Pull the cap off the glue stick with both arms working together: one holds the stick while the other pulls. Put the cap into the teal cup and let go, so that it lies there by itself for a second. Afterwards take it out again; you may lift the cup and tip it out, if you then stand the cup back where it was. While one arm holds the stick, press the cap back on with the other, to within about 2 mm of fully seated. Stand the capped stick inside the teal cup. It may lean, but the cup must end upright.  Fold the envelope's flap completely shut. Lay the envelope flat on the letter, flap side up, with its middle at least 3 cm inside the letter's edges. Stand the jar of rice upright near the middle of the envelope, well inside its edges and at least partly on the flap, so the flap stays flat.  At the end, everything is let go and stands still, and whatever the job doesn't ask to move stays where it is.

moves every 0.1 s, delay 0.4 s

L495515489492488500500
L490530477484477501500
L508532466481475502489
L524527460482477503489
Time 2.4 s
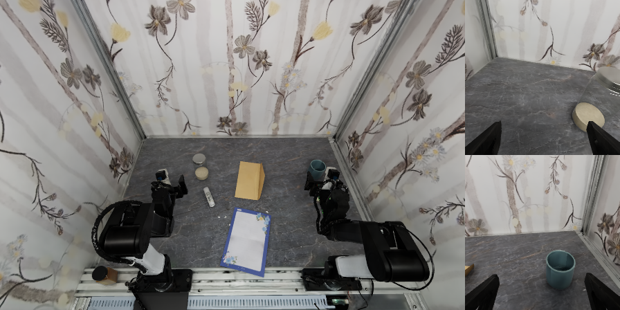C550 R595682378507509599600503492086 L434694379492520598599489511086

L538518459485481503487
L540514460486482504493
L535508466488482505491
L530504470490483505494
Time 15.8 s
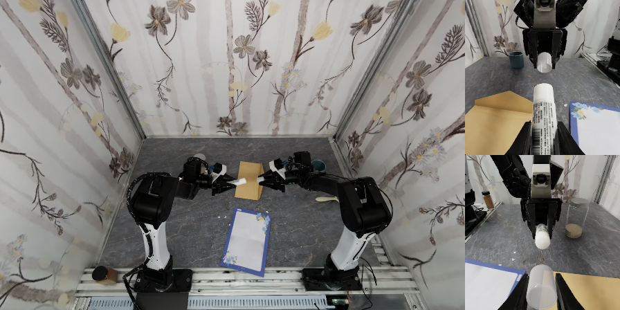C550 R531685370402522501502504600024 L505691371599513501501499400024

R585512517482522459490
R586515514479521458490
R587519509474519458490 L499498500
R587525504469517458490 L500497501
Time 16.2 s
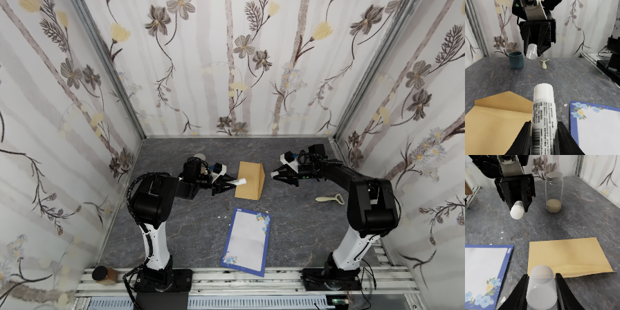C550 R549685379411543516521508597024 L505691371599513501501499400024

R585522506469515460490 L500496501
R582516509471513462490 L500497501
R569513525482510470490 L500497501
R556514538492507476490 L500497501
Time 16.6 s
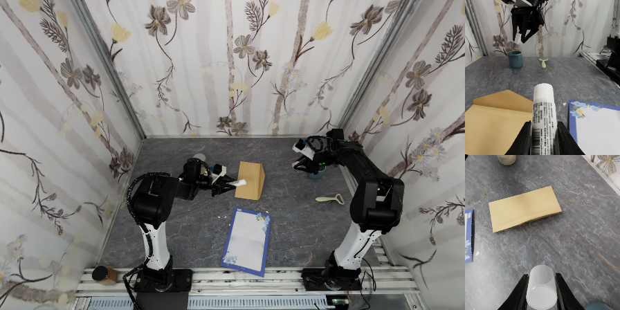C550 R575685391441576528546503589024 L505692370599513501501499400024

R536525515490505486490 L500497501
R521533490487503493490 L500497501
R511526475486503498490 L500497501
R508514478489502500490 L500497501
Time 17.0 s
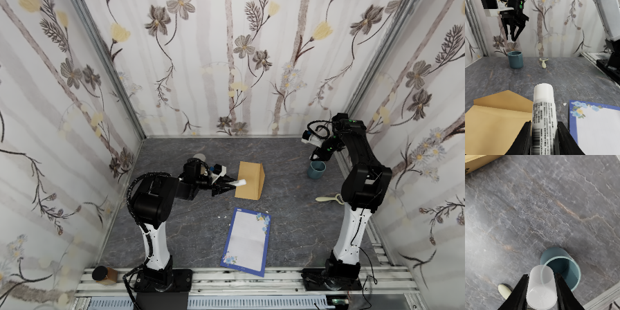C550 R598688406475594522558496581024 L505692370599513501501500400024

R507502486494502500490 L500497501
R505500487495501500490 L500497501
R504501488495501500490 L500498501
R504500488495501500490
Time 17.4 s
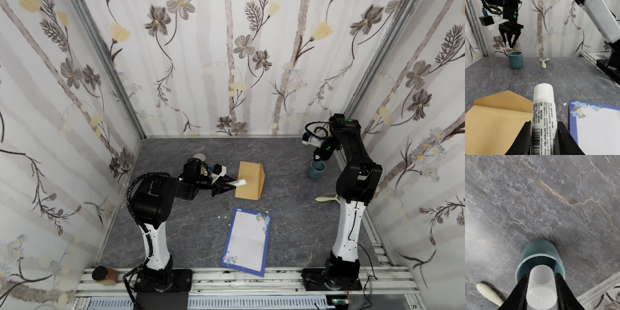C550 R603697409484597516559496580024 L505692370599513501501500400024

R504500488495501501490
R504500488495501501490
R503500488495501501490
R504500489495501501490
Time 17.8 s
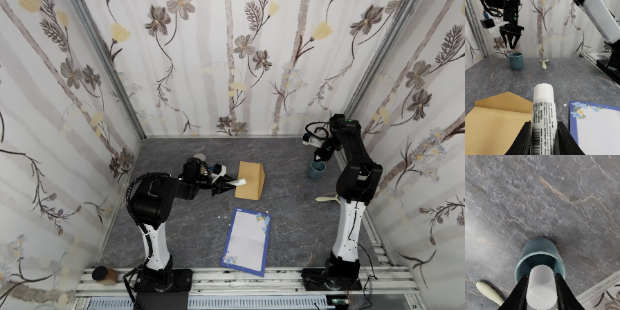C550 R604697409485598516560496580024 L505691370599513501501501400024

R504500489496501501490
R504500489496501501490
R503500489496501501490
R503501488495501501490
R503501488495501501490
R503501488495501501490
R503501488495501501490
R503501488495501501490
R503500489496501501490
R502500492497501501490
R501500495
R499499496
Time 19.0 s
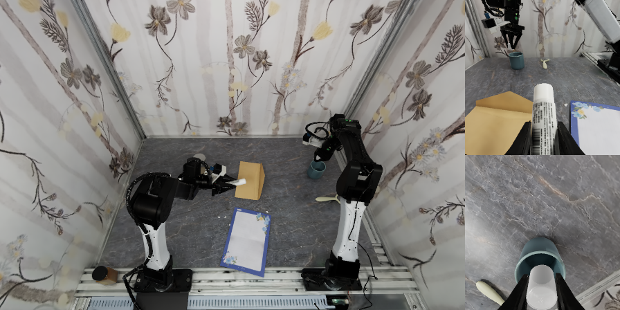C550 R604697408485598515560497580024 L505691370599513501501501400024

R499499497
R499499497
R499499497
R503508503502500500490
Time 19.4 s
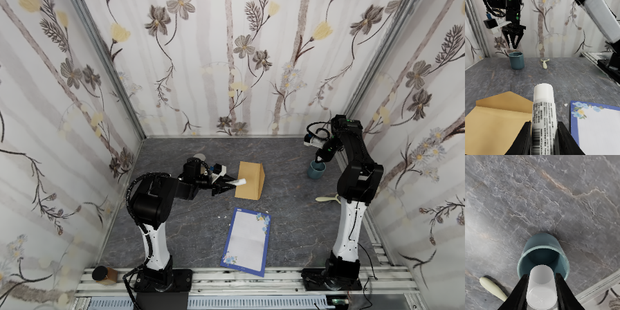C550 R605697407485598513561499580024 L505691370599513501501501400024

R506516508504500500490
R506524506503500500490
R505524506504499500490
R502521504504499500490
R500517504504499500490
R499511504503499500490
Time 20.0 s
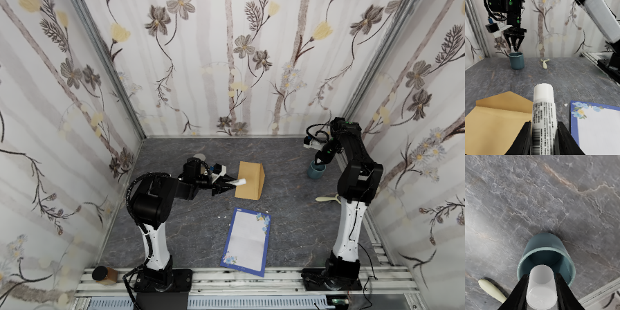C550 R606702406484598511561501579024 L505691370599513501501501400024

R499506503503498500490
R499502502
hold
R498497501502499500514
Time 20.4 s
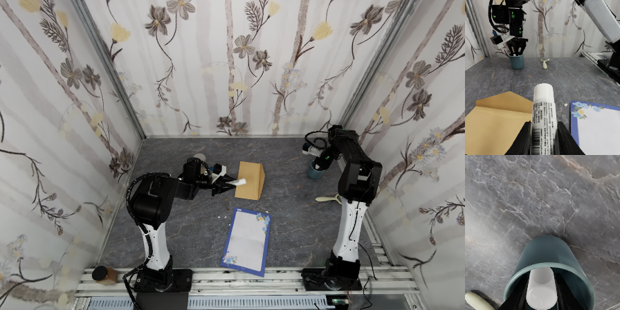C550 R607711405484598510562502579024 L505691370599513501501501400024

R498496501502499500506
R498496500501499500505
R498499499
R498499499
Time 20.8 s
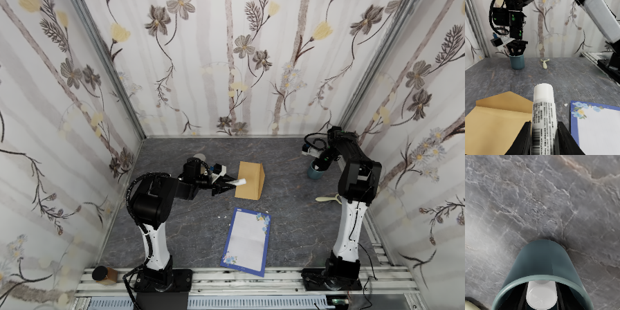C550 R607713406484598511561501579024 L505691370599513501501501400024

R498499499
R498499499
R498499499
R498499499
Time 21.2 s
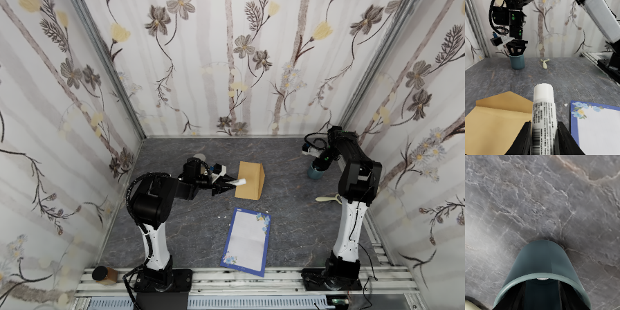C550 R607713406485598512562500579030 L505691370599513501501501400024

R500484491497497499500
R502470483494495497500
R504458487495486489506
R506453494499478482506
R501462498499467474520
R493475497496460469517
R487481499494454466526
R487481502494453464517
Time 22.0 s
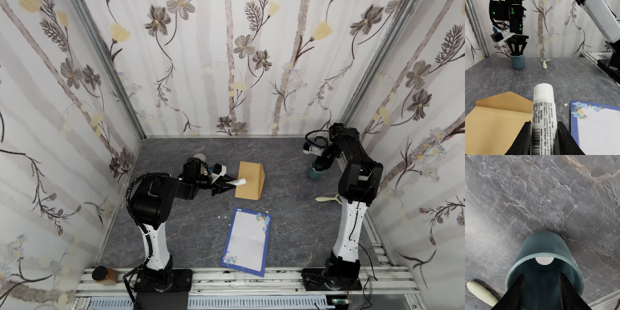C550 R609706404489599509557499582034 L505691370599513501501501400024

R488485503495458468524
R488488504496463472516
R497497498496475480511
R505503494496484486500
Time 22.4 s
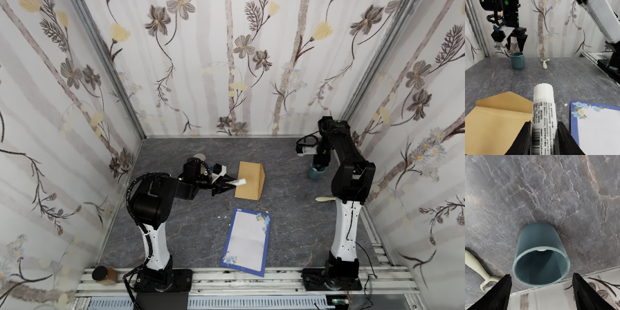C550 R604700405512599506521491597064 L505691370599513501501501400024

R510499496498492491500
R509492501501496494500
R507487504503497496500
R506487503503498497500
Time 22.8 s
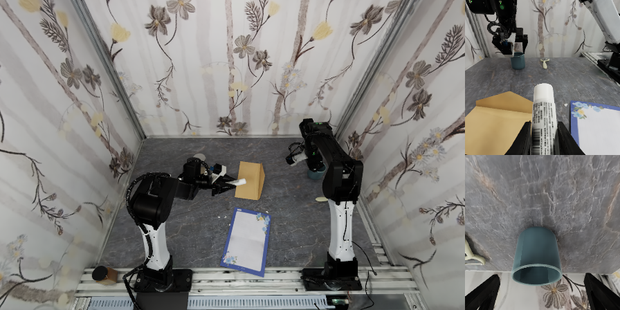C550 R598702404531595507484498599085 L505691370599513501501501400024

R505487502503499497500
R505488501502499497500
R505488501502499497500
R506488500502499497500
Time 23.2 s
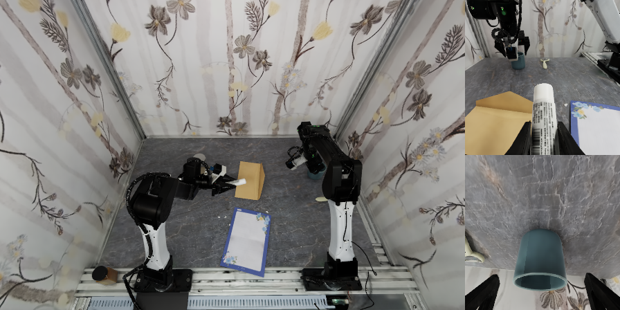C550 R599704403534594506479501598085 L505691370599513501501501400024

R505487500502499497500
R505488500502499497500
R505487500502499497500
R505488500502499497500
R505488500502500497500
R505488500502500497500
R505488500502500497500
R505488500502500497500
R505488500502500497500
R505488500502500497500
R504490500
R502494500
R501498499
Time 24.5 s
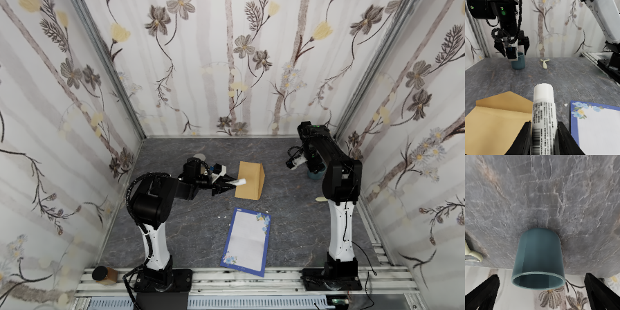C550 R600703404535594507479501598085 L505691370599513501501501400024

hold
hold
hold
hold
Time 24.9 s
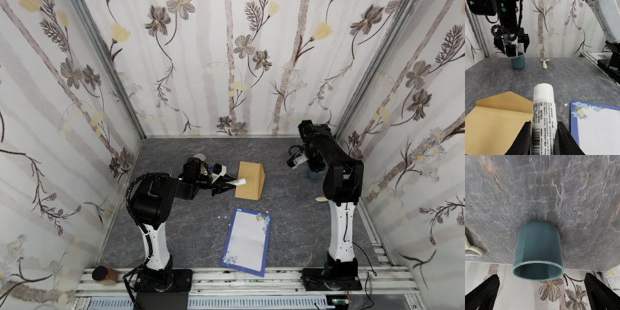C550 R600701404537593509479499598085 L505691370599513501501501400024

R510501506506500487500
R519503513512501474500
R519514510510500474500
R514522509507499479500
R512522509505499487500
R514521508504500492500
R514519507503500495500
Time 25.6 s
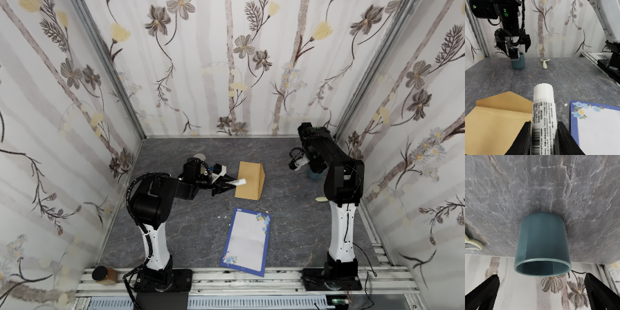C550 R605702403548587510479500598085 L505691370599513501501501400024

R512519504500500497500
R511516502
R508513502
R504513501
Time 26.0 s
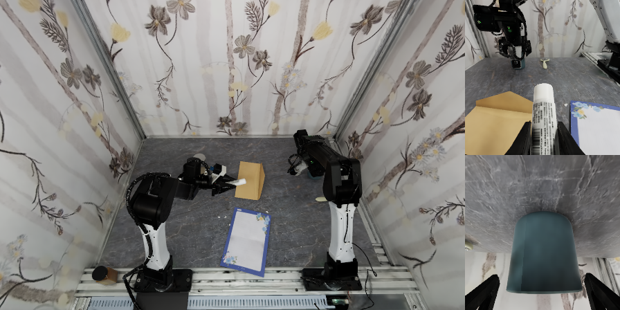C550 R608708404558580514478499598085 L505691370599513501501501400024

R502514500
R502513500498500498475
R502514500498500498475
R502514499498500499486
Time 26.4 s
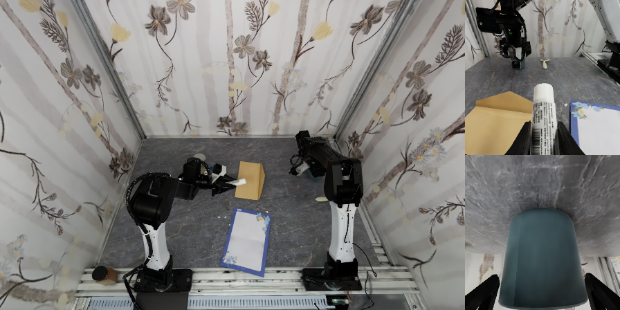C550 R610709405559579515479497598085 L505691370599513501501501400024

R501514499498500499490
R501514499498500499490
R502514499497500499490
R495503496498502503490
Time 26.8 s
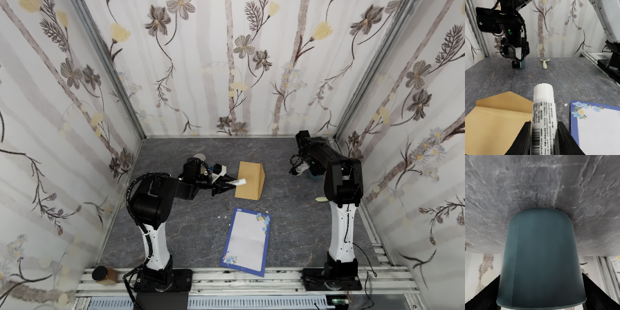C550 R610709405559579515479497598071 L505691370599513501501501400024

R489492494498504508490
R480481496506508518490
R472471500514512528490
R465467501521516536490
R462464502525519541490
R458474499524520544490
R453486497521519547490
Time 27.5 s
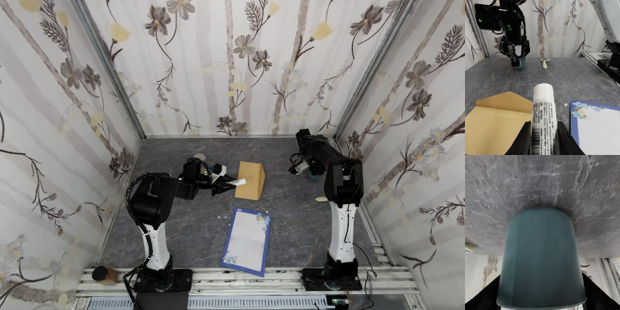C550 R608707403553583513483495598071 L505691370599513501501501400024

R448494498520517549490
R445493501520515551490
R445489505521513552490
R445484510522511554490
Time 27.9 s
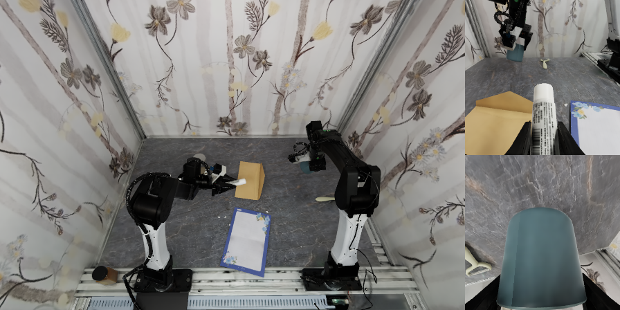C550 R599695400525593526506472596071 L505691370599513501501501400024

R450488511521508554490
R453493510520505554490
R461505506516502551490
R466513502513500548490
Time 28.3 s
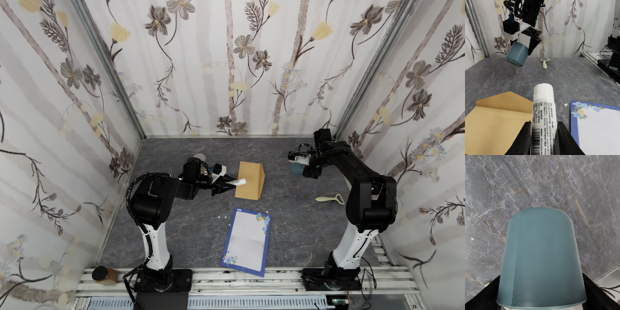C550 R587696393491593536535469588071 L505691370599513501501501400024

R474511504512498542490
R480508507513496536490
R485501510515495530490
R488496508516494525490
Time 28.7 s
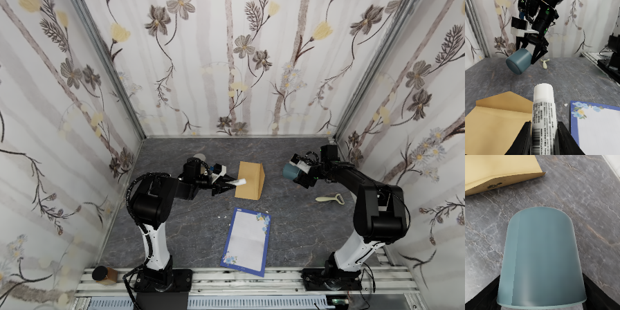C550 R578703388458578546556482581071 L505691370599513501501501400024

R490490507518494522490
R492489506518494520490
R494491503517494518490
R495492501516494517490
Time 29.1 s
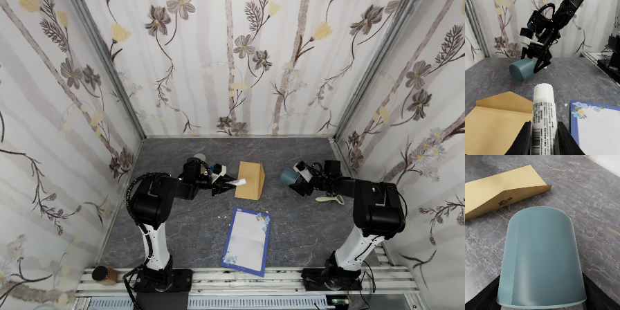C550 R575711386439560552563496578071 L505691370599513501501501400024

R496495498513494516490
R496498496511494514490
R495498496509494512490
R494496496508494510490
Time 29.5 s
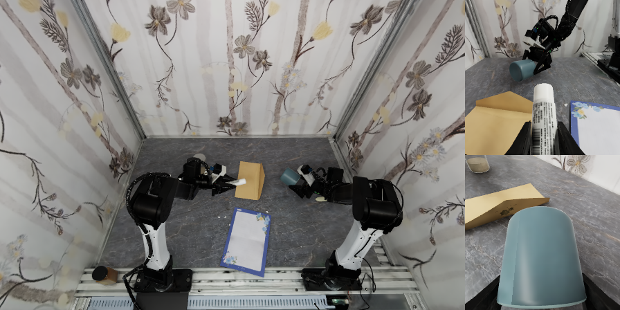C550 R575712387432545558564497577071 L505691370599513501501501400024

R494493497508494509490
R494493497508494508490
R495495496507494507490
R495496495506494507490
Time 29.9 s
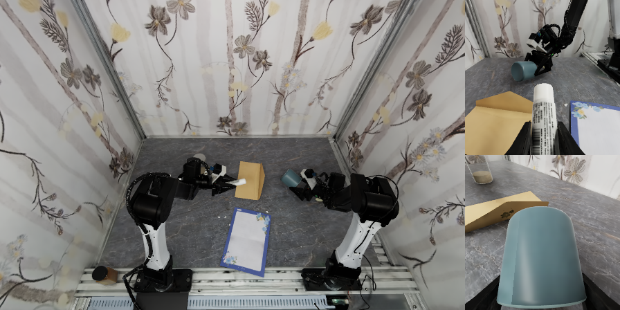C550 R576714386429536560564500577071 L505691370599513501501501400024

R495496495506494507490
R494497494506494507490
R494497494505494506490
R494497494505494506490
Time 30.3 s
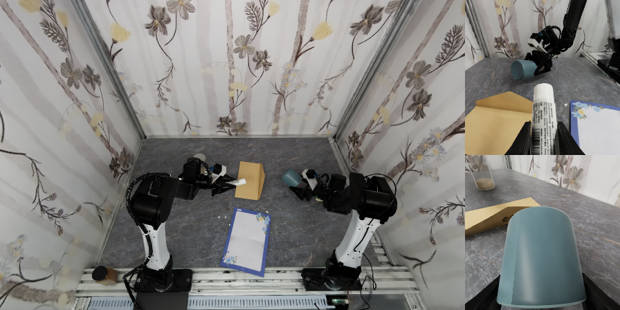C550 R576713386427530561564499577071 L505691370599513501501501400024

R495496494506495506490
R496498494505495506490
R496499493505495506490
R495497494506494506490
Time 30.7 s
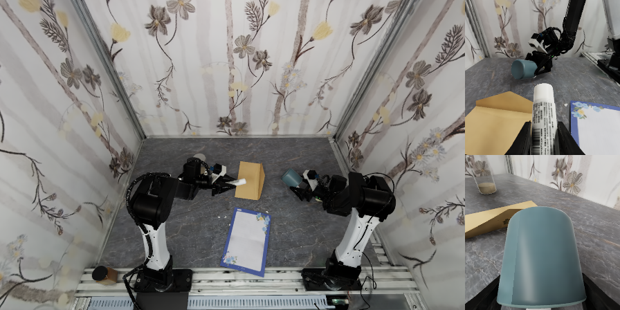C550 R576713386426527562564499577071 L505691370599513501501501400024

R495499493505494506490
R495502491503495505490
R495502491503495504490
R495501492503495503490
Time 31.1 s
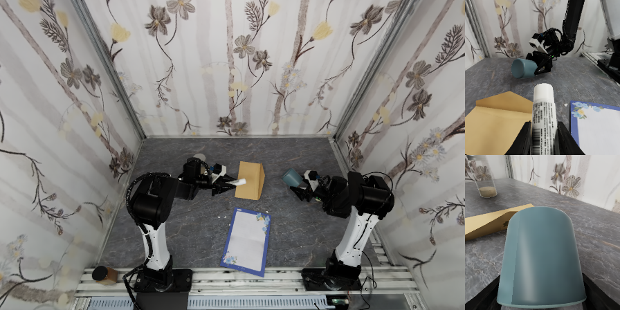C550 R577713386425523562564499577071 L505691370599513501501501400024

R495500494503495503490
R495500494502495503490
R495500494502495503490
R495501493502495503490
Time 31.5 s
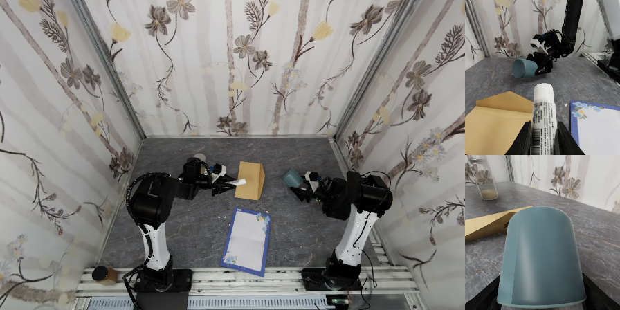C550 R577713386425521563564500577071 L505691370599513501501501400024

R495501493502495503490
R495501493502495503490
R495501493502495503490
R495501493502495502490
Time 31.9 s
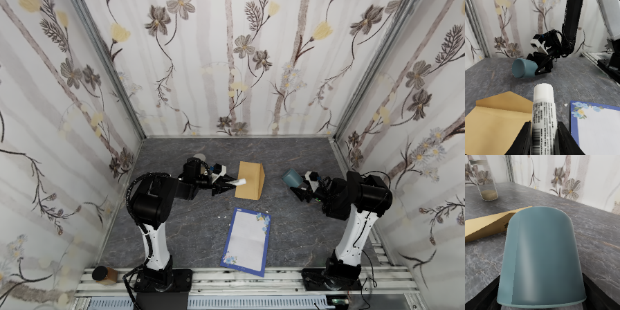C550 R577713386425520563564500577071 L505691370599513501501501400024

R495501493502495502490
R495502493502495502490
R495502493502495502490
R495501493502495502490
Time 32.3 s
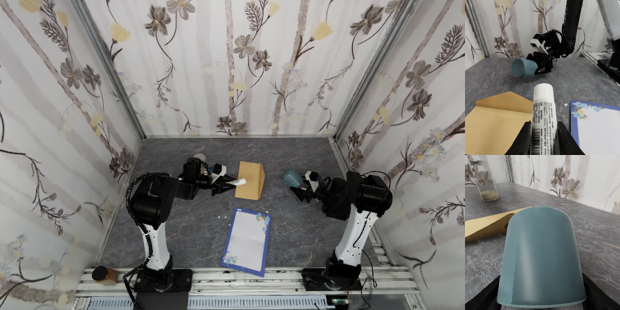C550 R577713386425520563564501577071 L505691370599513501501501400024

R495502493502495502490
R495502493502495502490
R495501493502495502490
R495502493502495502490
R495502493502495502490
R495502493502495502490
R495502493502495502490
R495501493502495502490
R496501494502495502490
R497499496502497502490
R498499498503498501490
R498499498502498501490
R498499498
R498499498
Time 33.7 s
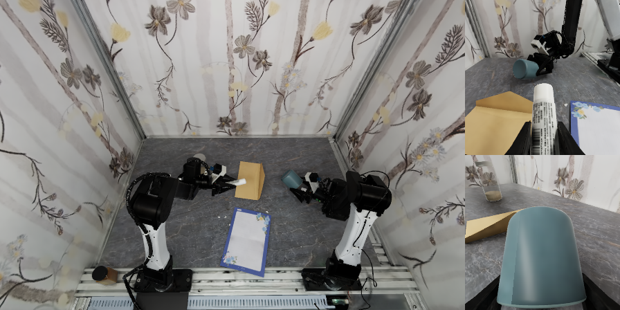C550 R576713385423519561562501578071 L505691370599513501501501400024

R499499498
R494500505500500501490
R489500512498502501490
R482505511494501501490
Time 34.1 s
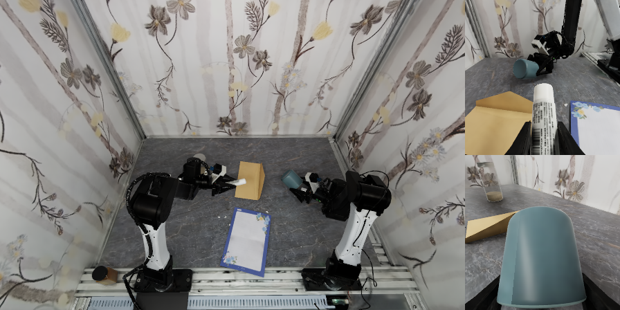C550 R576713384422518560562501579071 L505691370599513501501501400024

R478509509490499501490
R494503511491504494490
R511494514493511487490
R523489512495514477490
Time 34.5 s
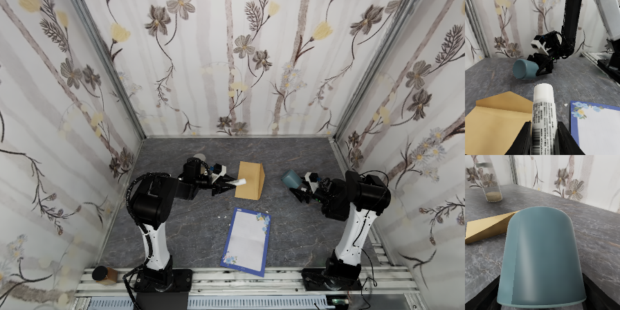C550 R575714385423519561562503578071 L505691370599513501501501400024

R526491508495514469490
R529501503492512463490
R533510500489511459490
R535511498486507455490
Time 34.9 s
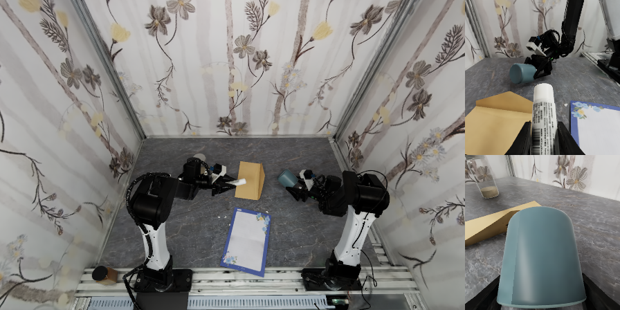C550 R573714387426528561565506576071 L505691370599513501501501400024

R536508497485503452490
R537499499484498449490
R538493500483494448490
R537489501481491449490
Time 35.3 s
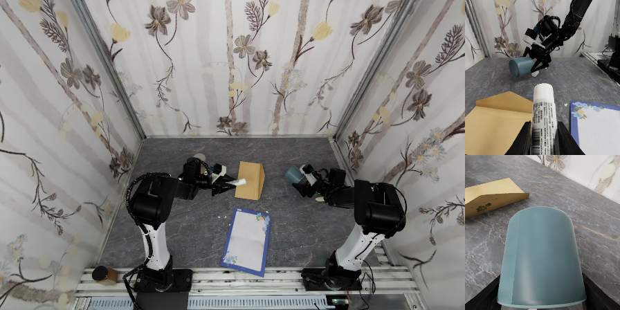C550 R582711389448553567573486567071 L505691370599513501501501400024

R537487500479488450490
R536490499476486451490
R535495497472484452490
R534497495469482453490
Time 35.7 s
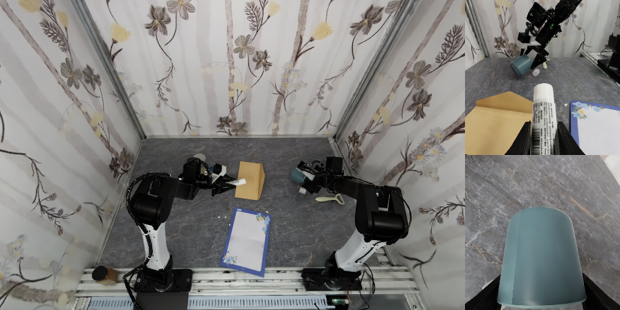C550 R592710391479579558560463572071 L505691370599513501501501400024

R534493496468481454490
R533490498468480455490
R533487499467479456490
R526489508472480461490
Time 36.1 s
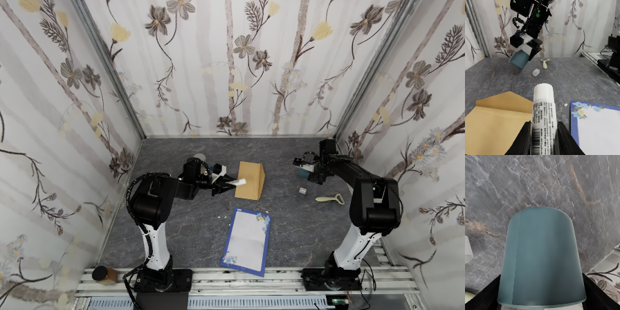C550 R601705395510590542530457585071 L505691370599513501501501400024

R521491517476482465490
R514501519484486474490
R510509518489490480490
R508517505491494486490
